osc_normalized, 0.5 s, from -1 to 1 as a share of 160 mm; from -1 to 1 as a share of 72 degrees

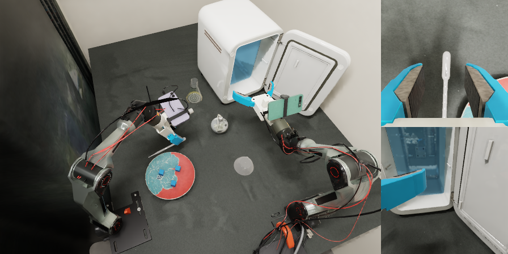R 483 -225 232, 96 27 -11, 27 -96 -1, 157. L 356 107 78, 22 -32 -92, -87 -49 -3, 54. Camera -173 50 962, 54 -1 -84, -4 -100 -2

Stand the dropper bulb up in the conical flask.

[0.000, 0.000, 0.000, 0.000, 0.000, 0.000, -1.00, 0.047, -0.095, -0.267, 0.018, 0.029, -0.011, 0.30]
